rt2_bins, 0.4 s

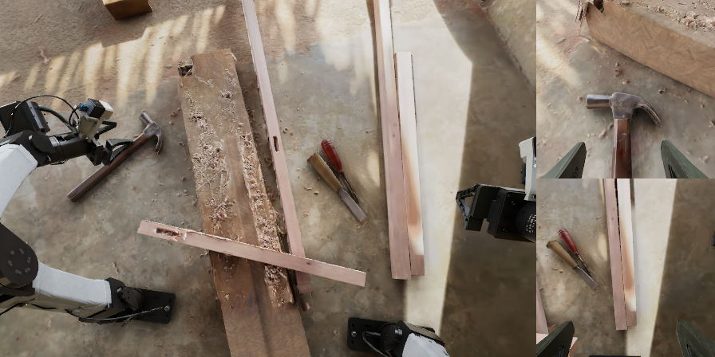R 278 -353 307, 46 1 -89, 1 -100 -1, 92. L 399 404 98, 58 -49 -65, -63 -78 2, 69. Camera 148 -13 771, 26 5 -96, 12 -99 -1

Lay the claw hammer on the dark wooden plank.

0 128 128 128 128 128 128 0 136 122 103 129 127 128 65
